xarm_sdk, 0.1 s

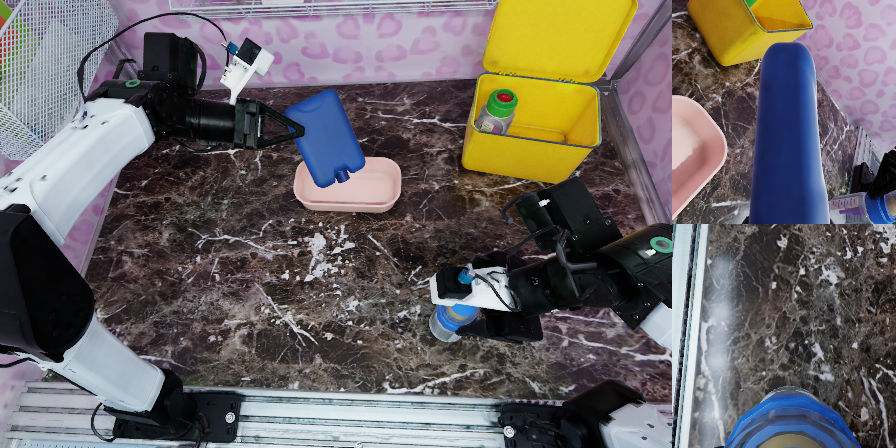R 143 -134 155, -1 59 -81, 100 2 0, 53. L 386 107 250, 13 -92 -36, -60 -36 71, 25. Camera -4 -8 699, 46 9 -88, 4 -100 -8
right.set_servo_cartesian([143.4, -133.7, 155.0, -179.7, -36.3, 90.8])
right.set_gripper_position(485)
left.set_servo_cartesian([386.0, 106.6, 249.8, 116.8, -37.2, -9.2])
left.set_gripper_position(225)

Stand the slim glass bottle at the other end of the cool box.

right.set_servo_cartesian([178.2, -155.9, 193.7, -178.4, -36.2, 78.4])
right.set_gripper_position(107)
left.set_servo_cartesian([386.1, 106.6, 249.8, 116.8, -37.3, -9.2])
left.set_gripper_position(0)
